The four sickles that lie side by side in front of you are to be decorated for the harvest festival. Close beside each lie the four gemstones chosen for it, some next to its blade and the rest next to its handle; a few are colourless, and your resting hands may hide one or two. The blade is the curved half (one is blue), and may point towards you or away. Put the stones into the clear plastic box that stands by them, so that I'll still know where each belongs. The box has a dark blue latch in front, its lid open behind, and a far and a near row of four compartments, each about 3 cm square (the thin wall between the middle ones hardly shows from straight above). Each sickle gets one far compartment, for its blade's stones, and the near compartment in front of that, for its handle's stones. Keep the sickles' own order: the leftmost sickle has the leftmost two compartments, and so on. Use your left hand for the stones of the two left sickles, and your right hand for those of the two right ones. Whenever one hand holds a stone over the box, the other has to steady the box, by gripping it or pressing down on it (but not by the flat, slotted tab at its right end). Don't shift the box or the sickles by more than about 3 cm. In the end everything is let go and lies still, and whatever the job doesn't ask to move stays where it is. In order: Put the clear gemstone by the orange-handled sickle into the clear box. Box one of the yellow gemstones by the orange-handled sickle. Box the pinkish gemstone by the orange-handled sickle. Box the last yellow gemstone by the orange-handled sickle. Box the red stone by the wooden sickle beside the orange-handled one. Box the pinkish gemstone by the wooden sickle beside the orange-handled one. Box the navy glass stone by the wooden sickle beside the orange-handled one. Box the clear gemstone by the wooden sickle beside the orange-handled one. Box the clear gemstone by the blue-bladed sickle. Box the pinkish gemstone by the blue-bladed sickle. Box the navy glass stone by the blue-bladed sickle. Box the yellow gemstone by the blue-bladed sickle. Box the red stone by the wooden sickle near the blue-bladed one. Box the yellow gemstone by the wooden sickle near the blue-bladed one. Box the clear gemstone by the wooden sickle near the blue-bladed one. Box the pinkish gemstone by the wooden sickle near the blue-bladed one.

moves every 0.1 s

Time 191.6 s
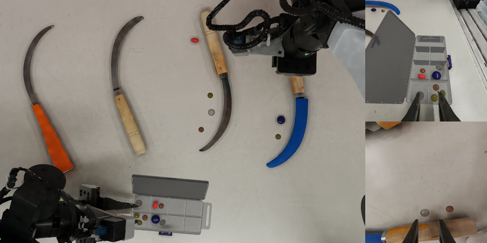C586 R554662294501600499505501600025 L487660219586552496495499400024

R501506496 L499511496
R501505496 L497510495
R500500500 L500500500500500500500
R500500500 L500500500500500500500
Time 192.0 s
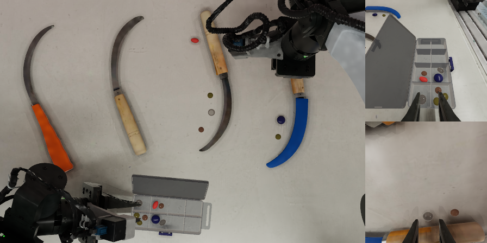C586 R555663293501600498505502600025 L488660219587549496494502400024

hold
R500497501
R500497501
R501499501 L500503500
R502502502 L500506500
R502504502 L500506500
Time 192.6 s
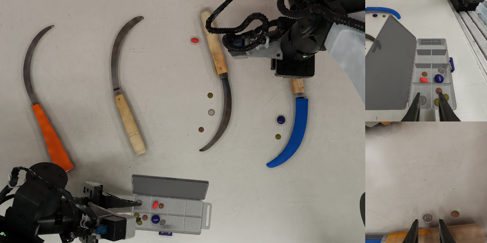C586 R555664293501600498505502600025 L489660219587549495494502400024

R502506501 L499506499
R502508500 L497506499
R502510500 L497506499
R502510500 L497506499
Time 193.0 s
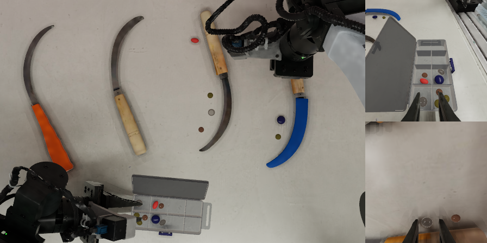C586 R555666293501600498505502600025 L489660219588548495493502400024

R502510500 L497506499
R502507500 L497506499
R500500500 L500500500500500500500
hold
